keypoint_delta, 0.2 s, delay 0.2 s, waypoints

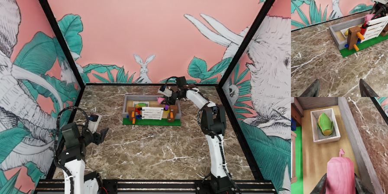R 127 797 622, -69 70 18, 25 0 97, 42. L -227 689 359, 37 49 79, 90 0 -43, 64. Camera 884, 0 77 64, 100 -1 0

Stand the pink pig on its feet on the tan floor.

R496508503510500542490500462 L500500500505500498496501501
